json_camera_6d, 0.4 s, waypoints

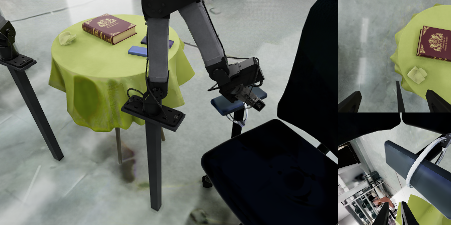R 259 -91 913, 46 -2 89, -58 75 32, 19. L -583 -635 1051, 22 32 92, 88 34 -33, 92. Camera 608, 2 -72 -70
{"right": {"position": [0.259, -0.091, 0.913], "rotation": [0.675, 0.659, -0.333, -0.577, 0.752, 0.319], "gripper": 0.019}, "left": {"position": [-0.583, -0.635, 1.051], "rotation": [0.414, -0.886, 0.207, 0.883, 0.335, -0.329], "gripper": 0.092}}

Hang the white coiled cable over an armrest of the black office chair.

{"right": {"position": [0.232, -0.092, 0.900], "rotation": [0.625, 0.727, -0.283, -0.711, 0.680, 0.179], "gripper": 0.020}, "left": {"position": [-0.583, -0.635, 1.051], "rotation": [0.415, -0.886, 0.206, 0.882, 0.336, -0.329], "gripper": 0.092}}
